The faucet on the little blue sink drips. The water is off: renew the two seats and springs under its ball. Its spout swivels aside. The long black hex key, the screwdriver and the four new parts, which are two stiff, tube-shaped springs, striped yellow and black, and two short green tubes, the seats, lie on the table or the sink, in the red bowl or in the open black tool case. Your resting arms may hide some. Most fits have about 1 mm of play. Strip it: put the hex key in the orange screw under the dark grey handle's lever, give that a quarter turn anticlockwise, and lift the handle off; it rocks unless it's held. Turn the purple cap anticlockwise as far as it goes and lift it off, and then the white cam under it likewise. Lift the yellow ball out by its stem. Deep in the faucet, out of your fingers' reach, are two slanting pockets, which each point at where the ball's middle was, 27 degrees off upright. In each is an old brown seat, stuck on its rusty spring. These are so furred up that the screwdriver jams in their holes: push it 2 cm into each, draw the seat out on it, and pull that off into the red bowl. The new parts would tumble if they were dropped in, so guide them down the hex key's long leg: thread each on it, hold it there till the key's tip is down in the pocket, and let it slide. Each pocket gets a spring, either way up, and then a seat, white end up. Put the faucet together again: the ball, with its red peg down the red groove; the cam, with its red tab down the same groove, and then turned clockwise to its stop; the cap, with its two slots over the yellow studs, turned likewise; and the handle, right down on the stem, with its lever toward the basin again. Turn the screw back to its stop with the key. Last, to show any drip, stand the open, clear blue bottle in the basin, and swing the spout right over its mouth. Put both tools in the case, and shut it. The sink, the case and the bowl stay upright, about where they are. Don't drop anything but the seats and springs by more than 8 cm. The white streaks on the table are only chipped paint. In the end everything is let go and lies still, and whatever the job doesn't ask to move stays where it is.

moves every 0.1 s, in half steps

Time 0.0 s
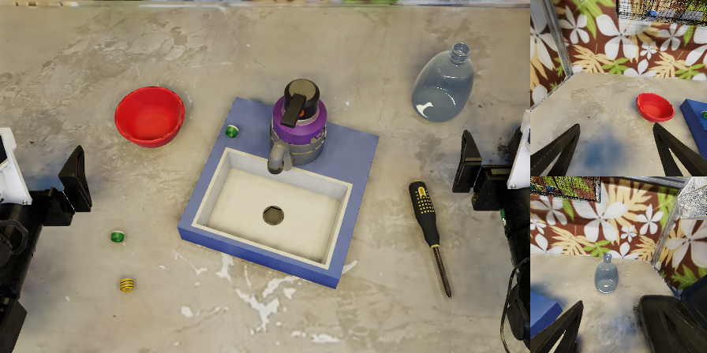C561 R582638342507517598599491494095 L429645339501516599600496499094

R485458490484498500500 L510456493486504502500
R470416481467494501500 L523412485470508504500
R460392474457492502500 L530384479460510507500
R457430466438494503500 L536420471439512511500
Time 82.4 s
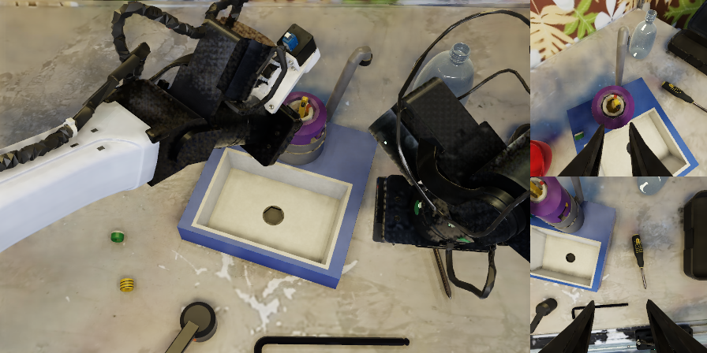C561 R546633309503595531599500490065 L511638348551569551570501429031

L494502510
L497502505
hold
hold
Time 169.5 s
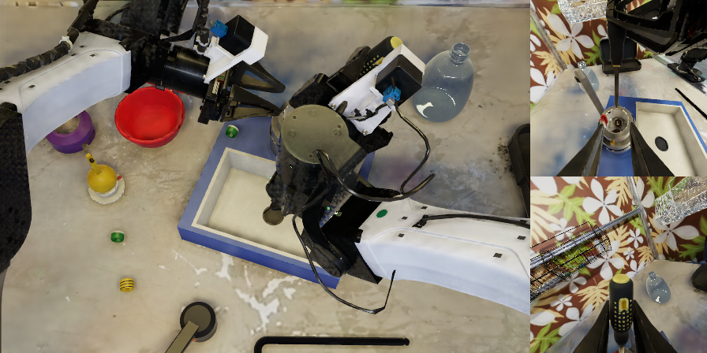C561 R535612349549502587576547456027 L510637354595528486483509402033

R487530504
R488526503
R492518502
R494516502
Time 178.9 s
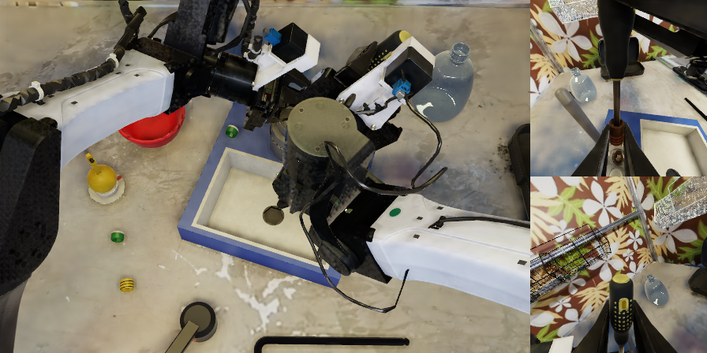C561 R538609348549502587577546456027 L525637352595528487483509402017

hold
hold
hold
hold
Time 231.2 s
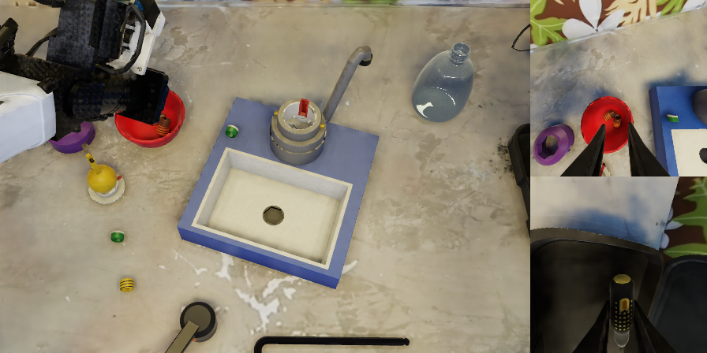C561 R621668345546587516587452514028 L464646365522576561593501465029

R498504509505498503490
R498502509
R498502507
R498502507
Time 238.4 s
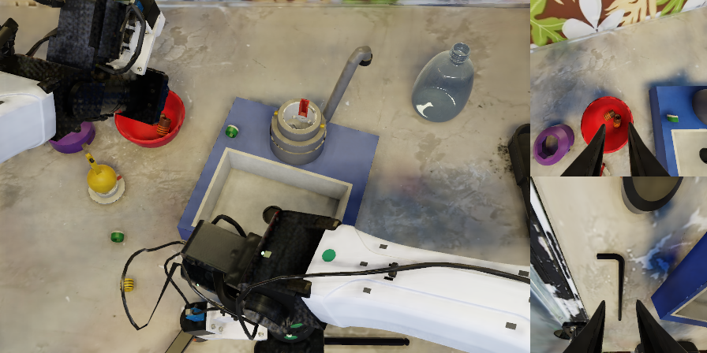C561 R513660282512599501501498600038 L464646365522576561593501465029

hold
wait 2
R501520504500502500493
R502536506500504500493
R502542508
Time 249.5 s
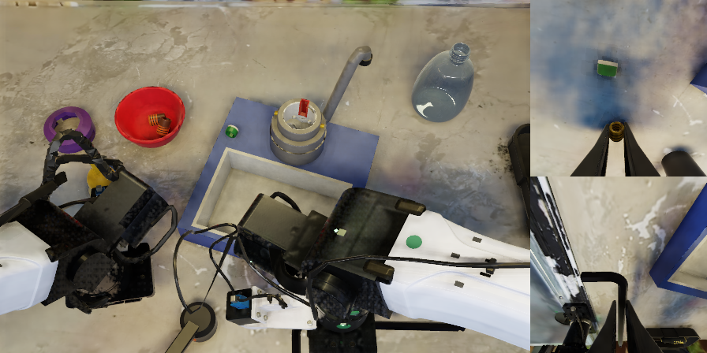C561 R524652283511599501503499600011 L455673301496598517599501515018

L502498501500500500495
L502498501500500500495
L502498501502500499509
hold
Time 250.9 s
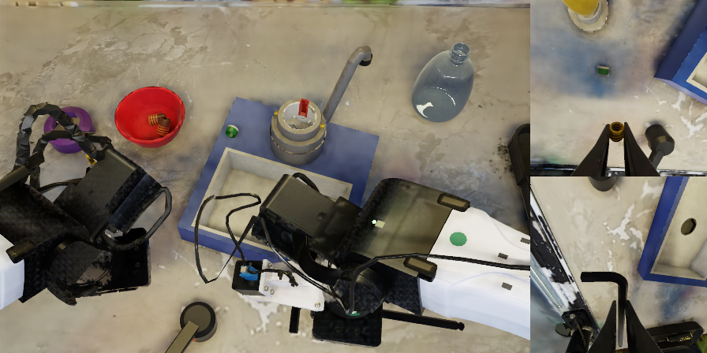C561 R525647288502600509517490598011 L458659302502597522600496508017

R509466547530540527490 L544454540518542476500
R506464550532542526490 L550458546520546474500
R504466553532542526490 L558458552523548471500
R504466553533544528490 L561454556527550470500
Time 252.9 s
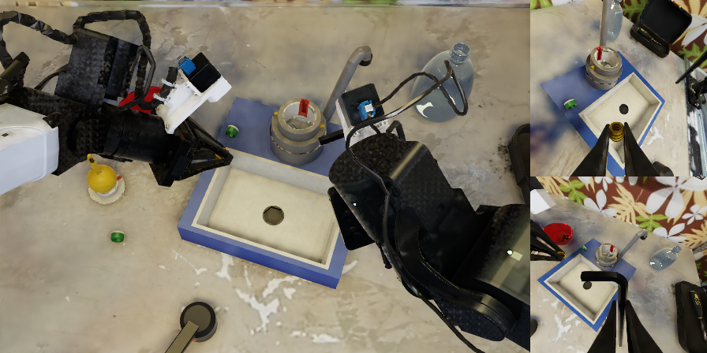C561 R531622321493563577595482524011 L492644338580558514538469413017

R515444560541550536490 L555462543533554462500
R516444558541550536490 L554466539533554462500
R516442558541550536490 L552468537531552462500
R518438557542550538490 L550472530529554463500
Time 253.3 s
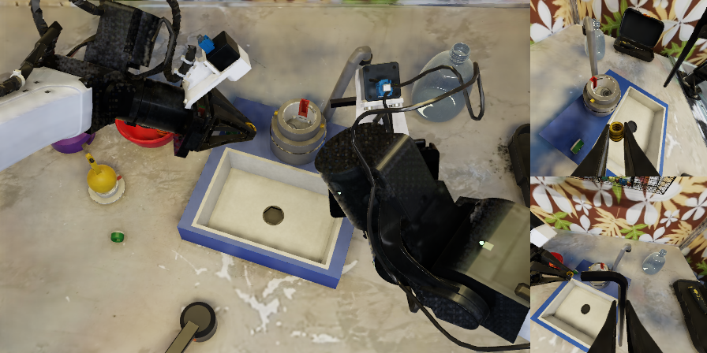C561 R532618328503552585600491502011 L501642347589545502513479403017

R518432557544550540490 L550474523525554464500
R518424557547550541490 L547476520523554464500
R517416555547550543490 L544480515521554463500
R519416553547550541490 L542482511519554464500
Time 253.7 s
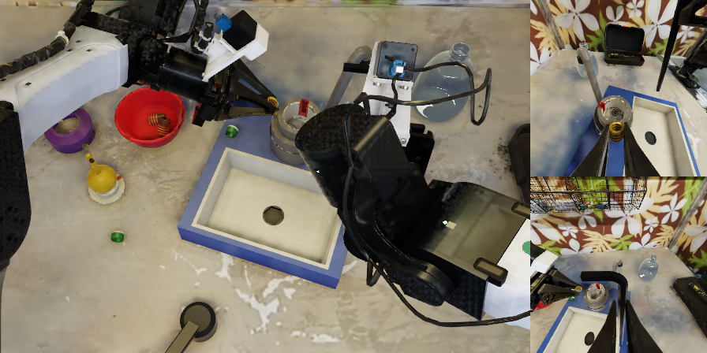C561 R533613335515541590598504482011 L509640356593535486488493401018

R522420550547548541490 L539486506513552465500
R520436536538538533490 L524490489505538472500
R521440530536536532490 L509494466493526481500
R520442528535534530490 L501492452484516488500
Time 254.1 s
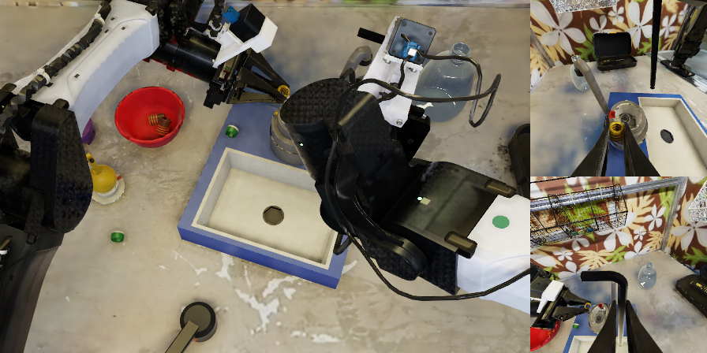C561 R534608341525531592593517468011 L512641359592529473471503404018

R518442528535534530490 L505480467490510486500
R518452520527526524490 L508484477490506488500
R517456516525524522490 L507490481490504488500
R514458515524522520490 L506488486493504490500
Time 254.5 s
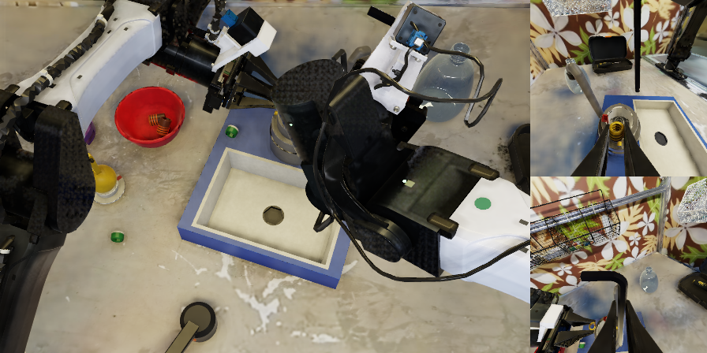C561 R535604344532526591589526461011 L513640357592526470469501405018

R515460517524524520490 L504486493496502493500
R515462517524524520490 L502484499
R515462517524524520490 L501490502
R516462512524520518490 L501492504
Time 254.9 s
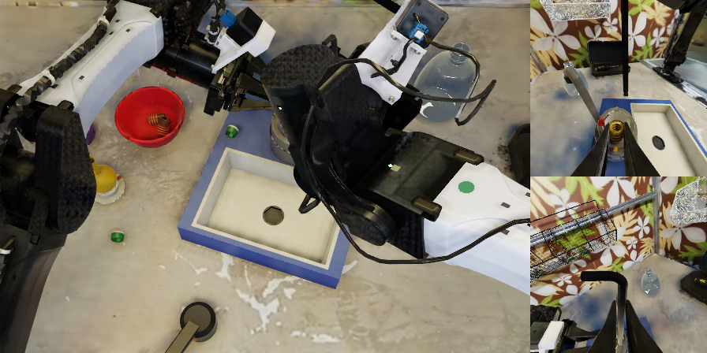C561 R536602346537523590584532457011 L513639356592523469468500405018

R514468506519516516490 L501496504
R513472503516514514490 L501496504
R511474503514512513490 L501496504
R511478501513510509490 L501496502
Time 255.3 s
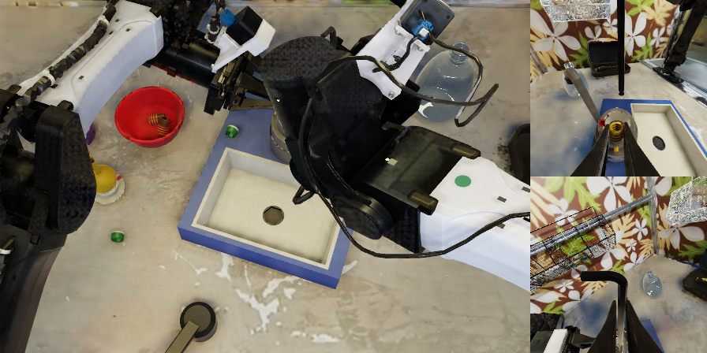C561 R536601347539521589582536455011 L513639356592523469468500405018

R511482501510508507490
R511484501510508506490
R506488500507504504490
R504492499505502503490
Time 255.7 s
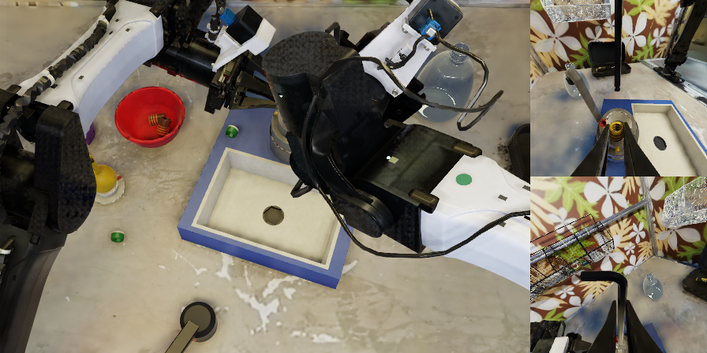C561 R537599347542518589579540454011 L513639356592523469468501405018

hold
hold
hold
R499504498
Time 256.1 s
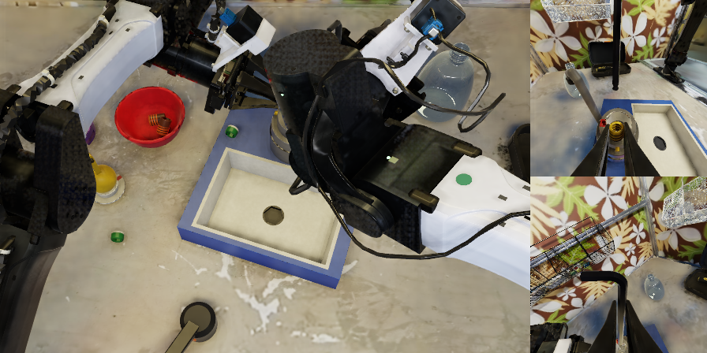C561 R537598347542518589579542454011 L513639356592523469468501405018

R499504498
R499504498
hold
hold
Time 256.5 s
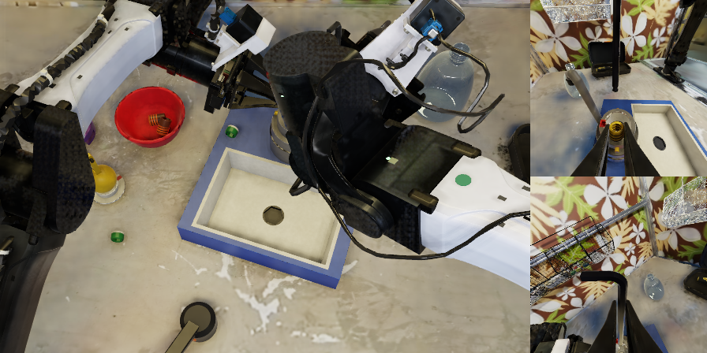C561 R537598347542518589579542454011 L513638356592523469468501405018

hold
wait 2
R495504497 L512504497
R491508496 L525506491
R493508498 L523504494
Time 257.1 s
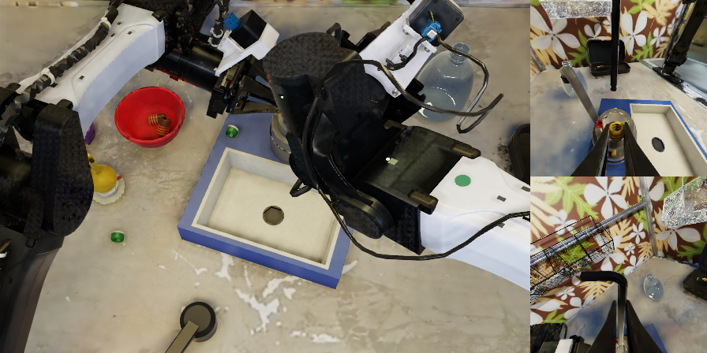C561 R537599347542518589579541454011 L515640354592523469468498405018

R493510498 L529498498
R491512498 L526498503507500496500
R489512499 L521502502
R489510499 L516500506
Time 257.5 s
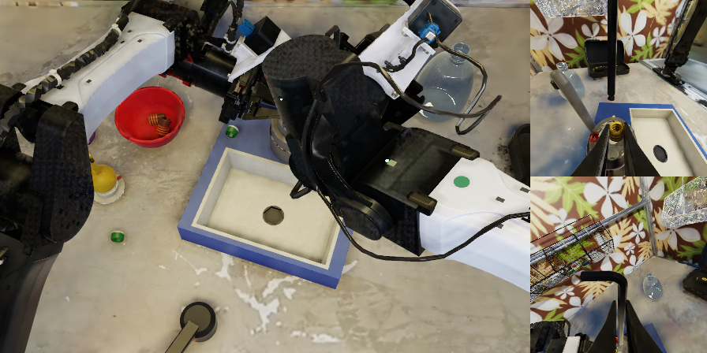C561 R537599347542518589579540454011 L518640353592523468467499405018

R489512499 L516498506
R489512499 L516498504
R489514499 L517500502
R490514501 L519500501
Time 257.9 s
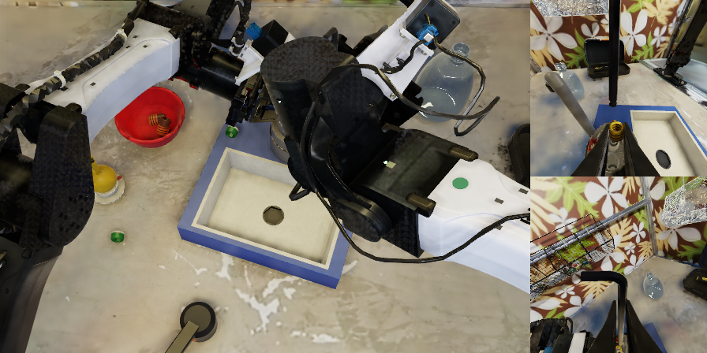C561 R537599347542518589580540455011 L521641352592523468468499405018

R492516500 L518498503
R492514500 L512496505
R492514500 L504496507
R490510501 L502496508
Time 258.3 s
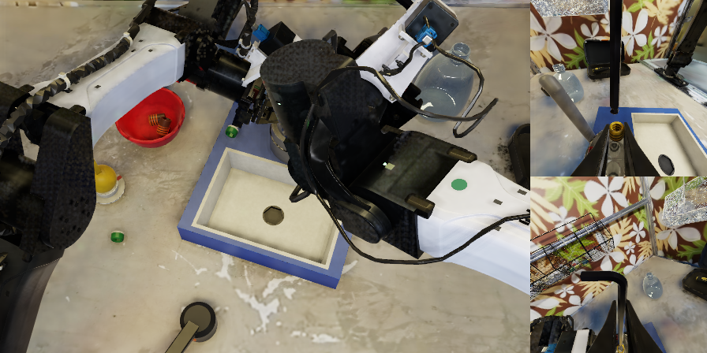C561 R537600347542518589580540454011 L522641352592523468468500405018

R490510501 L500496506
R492510502 L500496506
R496506501 L499496504
L499496504
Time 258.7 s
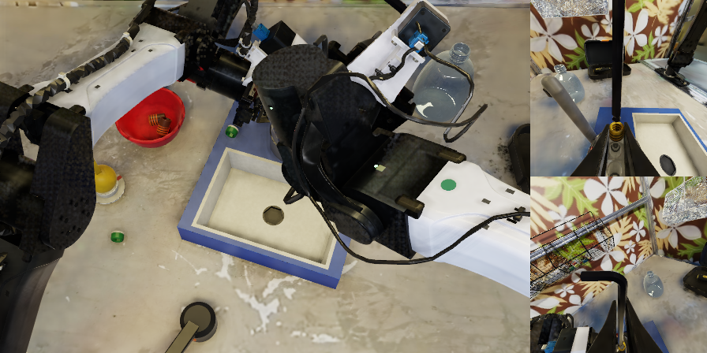C561 R536602347542518589579540454011 L523641352592523469468500405018

hold
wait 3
L495498505
L492498508
L494498508
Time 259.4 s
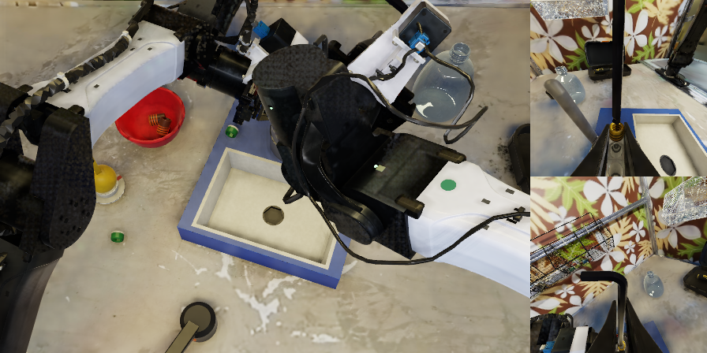C561 R536601347542518589579541454011 L523639352592523469468502405018

L495504504
L494514502
L494516502
L494516502
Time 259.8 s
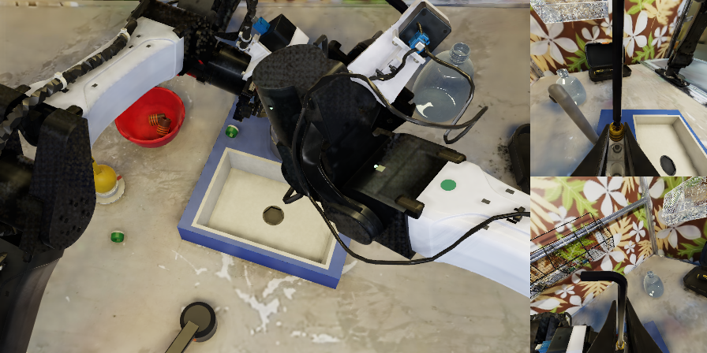C561 R536601347542518589579541454011 L523638352592523469467502405018

L495516504
L495516504
L497514505
L497516503
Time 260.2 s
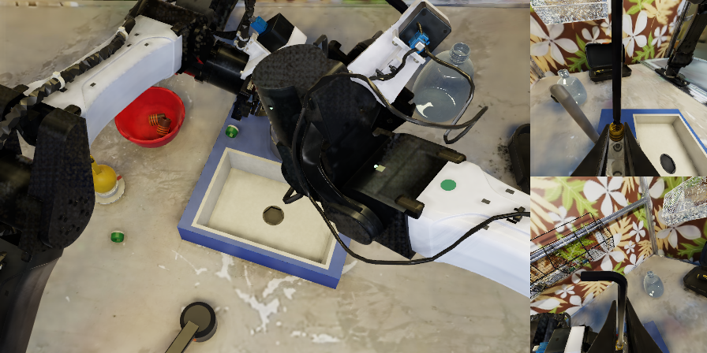C561 R536601347542518589579541454011 L522638353592523469467503405018

L501518502
L500516500
L502510499
hold
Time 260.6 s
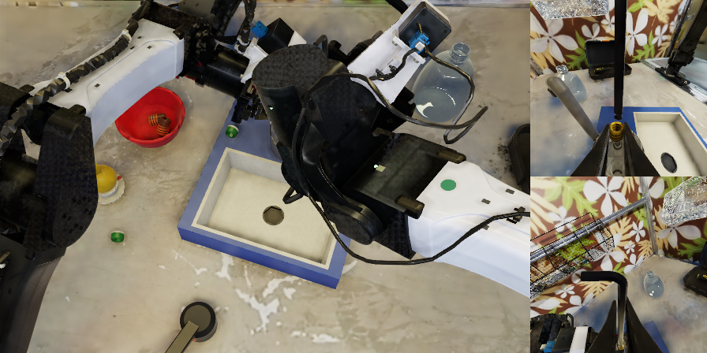C561 R536601347542518589579541454011 L522641353592523469467501405018

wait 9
R497506503
R495510504
R493514504
R492516502
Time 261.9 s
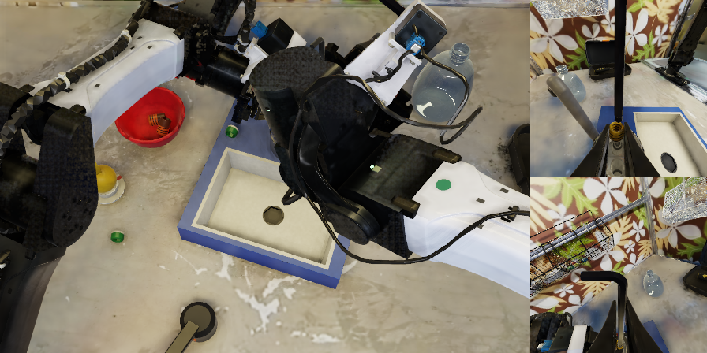C561 R535603347542518589579540454011 L522641353592523469467501405018

R492516502
R492514502
R495510504
R495508504
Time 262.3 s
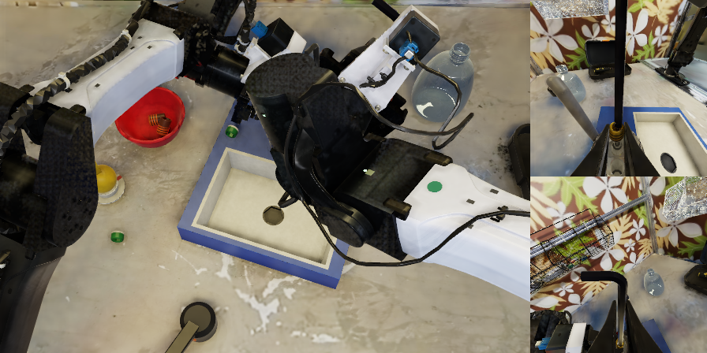C561 R535604347542518589579540454011 L522641353592523469468501405018

R497506503
R498504501
R498504501
hold
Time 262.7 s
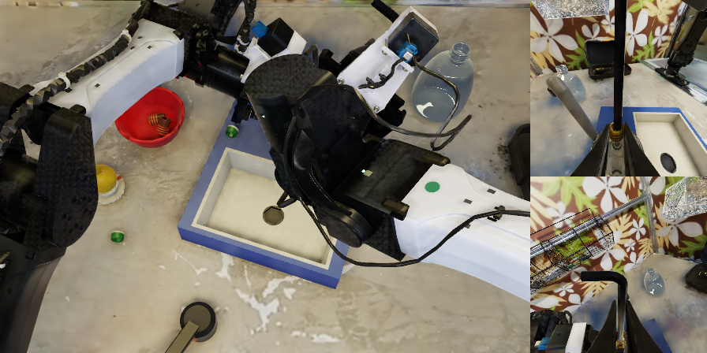C561 R534605347542518589579541454011 L522641353592523469467501405018

hold
R496506501
R494510502
R494512502
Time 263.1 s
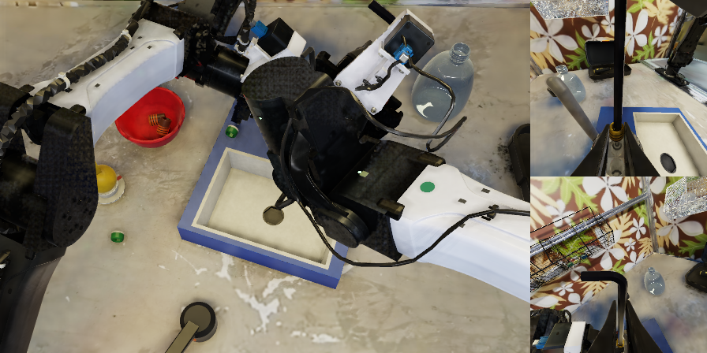C561 R534606347542518589579540454011 L522641353592523468467501405018

R494514502
R494512502
R494510502
R494512502
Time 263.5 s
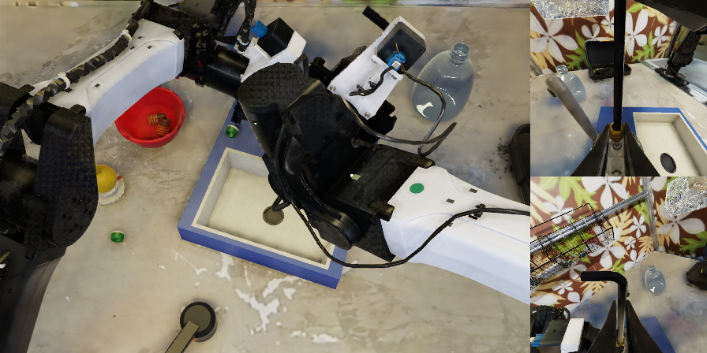C561 R533609348542518589579540454011 L522641353592523468467501405018

R494512502
R496512501
R494512502
R494512502
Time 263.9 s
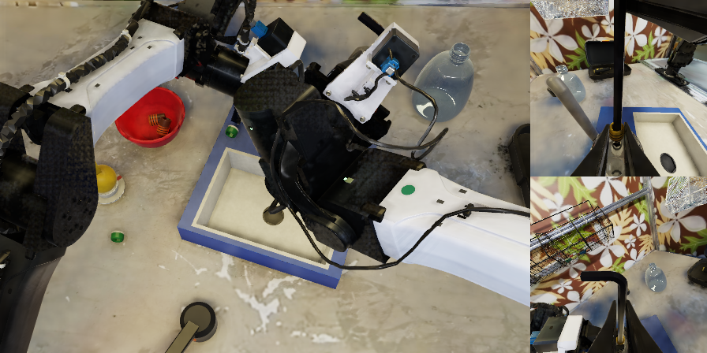C561 R532611348542518589579541454011 L522641353592523468467501405018

R496512501
R496512499
R496512499
R494512502
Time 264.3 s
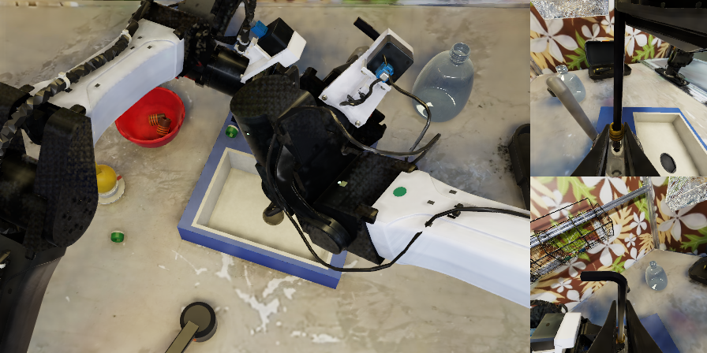C561 R531613348542518589579541454011 L522640353592523468467501405018

R494514502
R494516502
R496512499
R494512500
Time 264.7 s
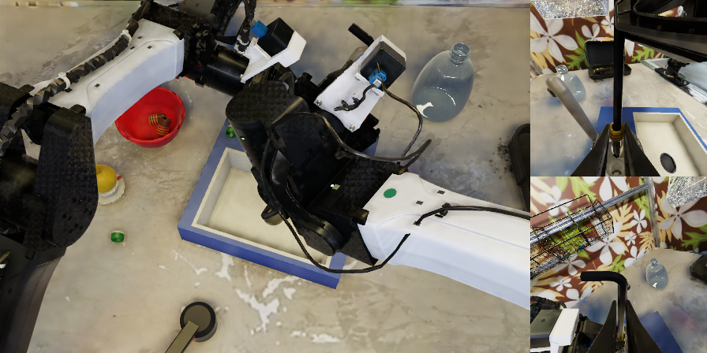C561 R530615349542518589579541454011 L522640353592523468467501405018

R494514500
R494514502
R494514502
R494514502
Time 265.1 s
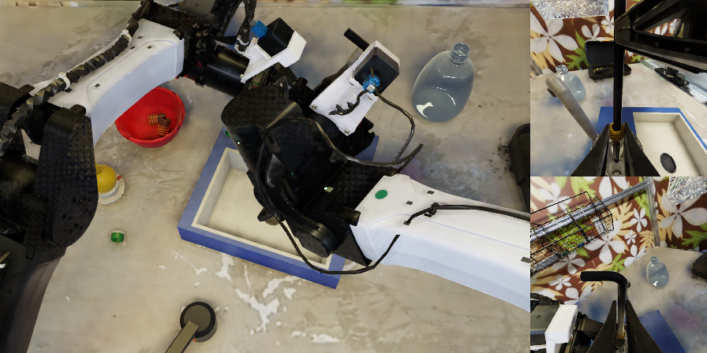C561 R529618349542518589579541454011 L522640353592523468467501405018

R494512500
R494514500
R494516500
R494514500
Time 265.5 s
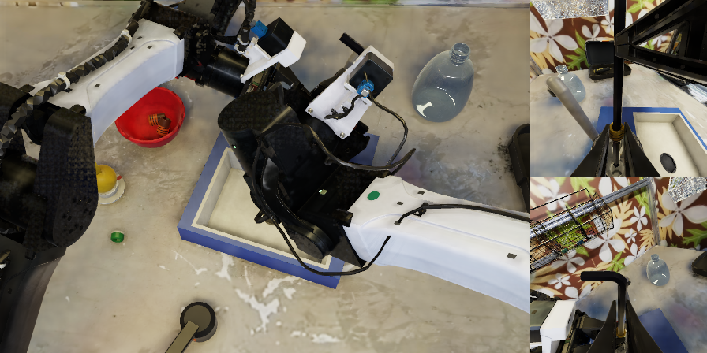C561 R528620349542518589579541454011 L522640353592523468467501405018

R494514500
R494516500
R494514500
R496510499
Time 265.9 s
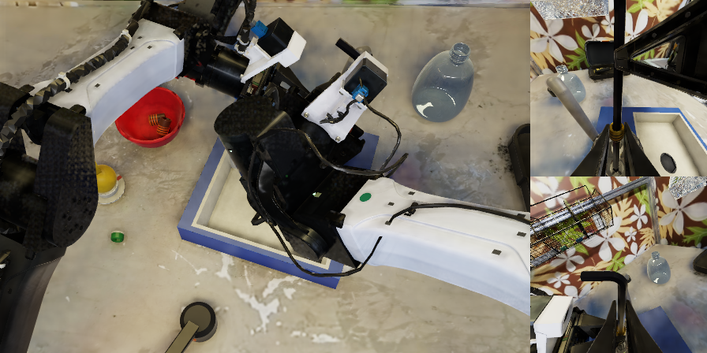C561 R528622350542518589579541454011 L522640353592523468467501405018

R498506499
hold
hold
L498500501500498500514
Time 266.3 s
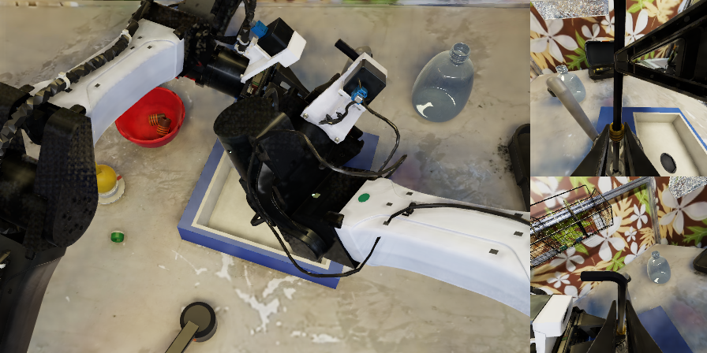C561 R527622350542518589579541454011 L522640353592523469467501405020

L500500500500498500514
L499500498500498500509
R502498501
R505496503
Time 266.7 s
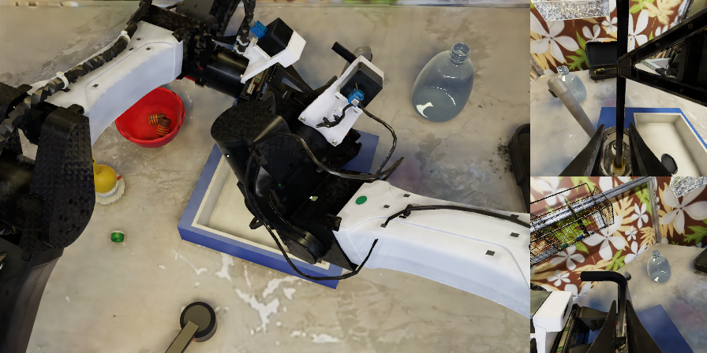C561 R527623349542518589579541455011 L522640353592522469468502405031

R505496503
R505496503 L499504498
R505496503 L499504498
R501502502 L488490503
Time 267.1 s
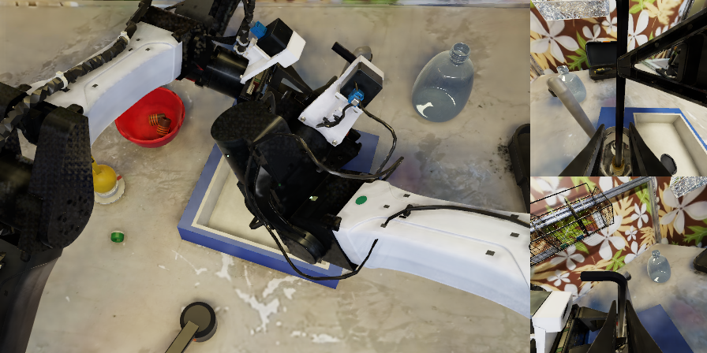C561 R527623349542518589579540455011 L522640353593522469468501405031

R497508503 L483478507
R497508503 L483474507
R495510504 L478476510
R495508504 L475486507
